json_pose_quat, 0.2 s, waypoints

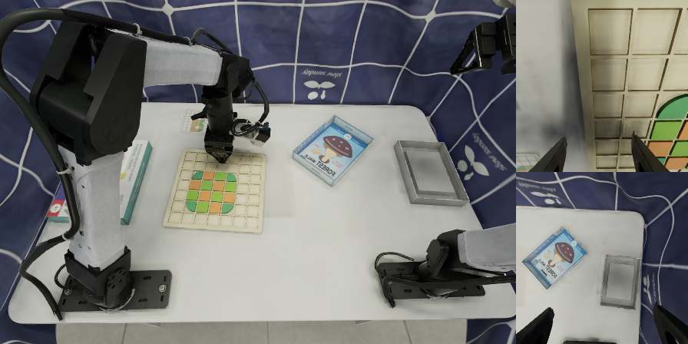R 280 -350 304, 46 3 -89, 3 -100 -1, 92. L 326 115 31, -1 1 -100, -99 10 1, 58. Camera -105 57 571, 56 -4 -83, -4 -100 3
{"right": {"position": [0.280, -0.350, 0.304], "rotation": [0.010, -0.971, -0.015, -0.237], "gripper": 0.092}, "left": {"position": [0.326, 0.115, 0.031], "rotation": [0.001, 0.671, -0.741, -0.008], "gripper": 0.058}}

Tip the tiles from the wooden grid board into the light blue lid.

{"left": {"position": [0.323, 0.114, 0.022], "rotation": [0.004, 0.680, -0.733, -0.008], "gripper": 0.057}}
